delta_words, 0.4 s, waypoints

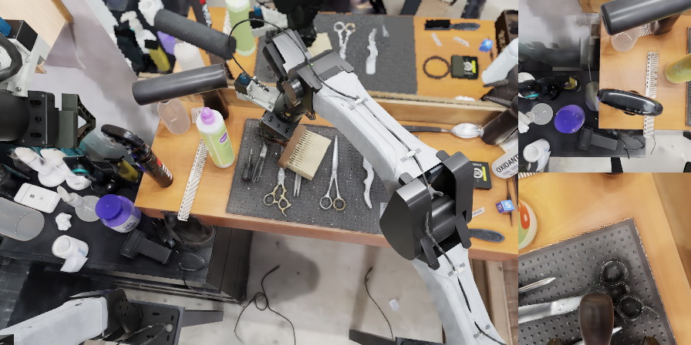R -15 628 382, -35 91 20, 47 -1 88, 50. L -320 391 258, 5 87 49, 99 1 -11, 92. Camera 714, -7 92 39, 100 7 0

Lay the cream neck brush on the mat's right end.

R right 3 down 57 near 8 tipnear 1 tipright 1 open 1 L tipaway 0
